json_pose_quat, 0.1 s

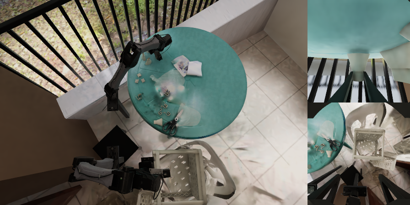R 275 -268 314, 44 3 -90, 3 -100 -2, 92. L 303 614 60, -38 56 -74, -80 -59 -3, 24. Camera 279 -166 1180, 2 27 -96, 100 -7 0
{"right": {"position": [0.275, -0.268, 0.314], "rotation": [0.012, -0.974, -0.012, -0.228], "gripper": 0.092}, "left": {"position": [0.303, 0.614, 0.060], "rotation": [0.177, -0.835, 0.414, 0.317], "gripper": 0.024}}

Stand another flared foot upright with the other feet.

{"right": {"position": [0.274, -0.268, 0.314], "rotation": [0.013, -0.973, -0.011, -0.228]}, "left": {"position": [0.297, 0.610, 0.058], "rotation": [0.162, -0.830, 0.421, 0.327], "gripper": 0.000}}
